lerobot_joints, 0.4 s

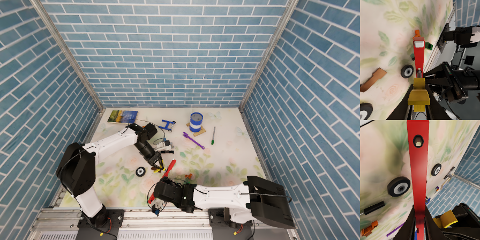R joints 78 83 40 -8 26 -85, 144 21 80, 54 46 -70, 24 72 65, 16. L joints -33 107 79 -69 46 17, 201 30 122, -45 -56 -69, -54 -45 71, 20. Camera -53 -58 801, 64 -1 -77, -1 -100 1
{"right_j1.pos": 78.4, "right_j2.pos": 83.1, "right_j3.pos": 39.8, "right_j4.pos": -8.1, "right_j5.pos": 26.3, "right_j6.pos": -84.9, "right_grip.pos": 17, "left_j1.pos": -32.7, "left_j2.pos": 106.6, "left_j3.pos": 79.1, "left_j4.pos": -69.1, "left_j5.pos": 45.7, "left_j6.pos": 16.6, "left_grip.pos": 22}

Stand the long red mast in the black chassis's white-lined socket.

{"right_j1.pos": 78.4, "right_j2.pos": 83.1, "right_j3.pos": 39.8, "right_j4.pos": -8.1, "right_j5.pos": 26.3, "right_j6.pos": -84.9, "right_grip.pos": 0, "left_j1.pos": -32.8, "left_j2.pos": 106.0, "left_j3.pos": 79.0, "left_j4.pos": -68.5, "left_j5.pos": 45.2, "left_j6.pos": 16.3, "left_grip.pos": 0}
